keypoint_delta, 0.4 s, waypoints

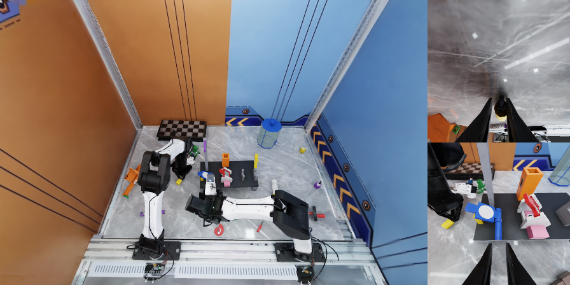R -19 793 376, -1 53 85, 100 0 2, 21. L -188 878 484, -12 97 -22, 86 0 -51, 23. Camera 897, -1 77 64, 100 1 0

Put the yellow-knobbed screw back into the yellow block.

R500500500505500500496500500 L509391541560503567553508572
